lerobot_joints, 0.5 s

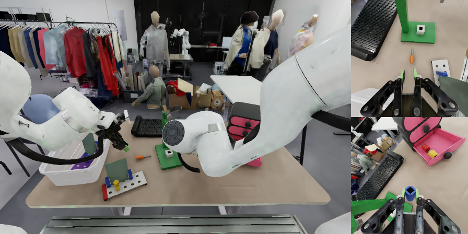R joints 1 -2 48 -137 -61 128 152, 439 -114 105, 63 -36 -69, -72 -60 -35, 30. L joints 0 -11 -16 -148 -54 147 92, 460 221 89, 20 -47 -86, -90 -43 3, 32. Camera -118 11 589, 86 -3 -50, -2 -100 2
{"right_j1.pos": 1.1, "right_j2.pos": -1.9, "right_j3.pos": 48.4, "right_j4.pos": -137.0, "right_j5.pos": -61.1, "right_j6.pos": 127.8, "right_j7.pos": 152.3, "right_grip.pos": 36, "left_j1.pos": -0.4, "left_j2.pos": -11.3, "left_j3.pos": -16.4, "left_j4.pos": -148.4, "left_j5.pos": -53.5, "left_j6.pos": 147.4, "left_j7.pos": 91.7, "left_grip.pos": 39}

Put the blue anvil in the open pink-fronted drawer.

{"right_j1.pos": -0.5, "right_j2.pos": -15.2, "right_j3.pos": 34.7, "right_j4.pos": -148.5, "right_j5.pos": -40.8, "right_j6.pos": 148.5, "right_j7.pos": 140.4, "right_grip.pos": 0, "left_j1.pos": -2.4, "left_j2.pos": -4.5, "left_j3.pos": -15.0, "left_j4.pos": -145.8, "left_j5.pos": -62.1, "left_j6.pos": 146.3, "left_j7.pos": 109.5, "left_grip.pos": 38}
